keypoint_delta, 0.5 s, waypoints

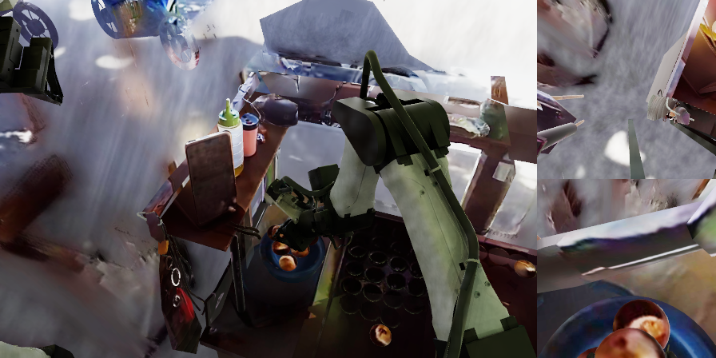R 13 714 568, -57 71 40, 58 1 81, 37. L -295 238 388, -2 88 47, 100 1 2, 92. Camera 542, -2 70 72, 100 3 0

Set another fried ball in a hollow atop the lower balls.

R500502500507503507504502498 L500500500500499500500499500
